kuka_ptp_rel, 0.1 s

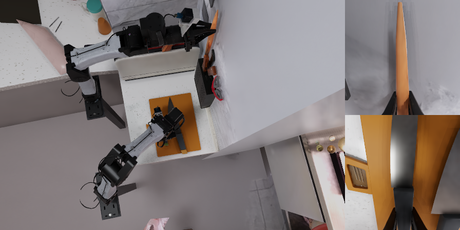R joints 36 116 80 -55 1 -57, 298 -20 26, -1 -2 -100, 100 5 -1, 20. L joints -2 97 115 -16 1 -1, 509 210 535, 100 -5 4, -5 -100 2, 16. Camera 302 -201 1382, 4 19 -98, 98 -20 0

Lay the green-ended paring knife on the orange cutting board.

R: PTP_REL {A1 0.02, A2 -0.02, A3 -0.05, A4 0.02, A5 0.00, A6 0.02}
R: GRIP(0.0)
L: GRIP(10.1)
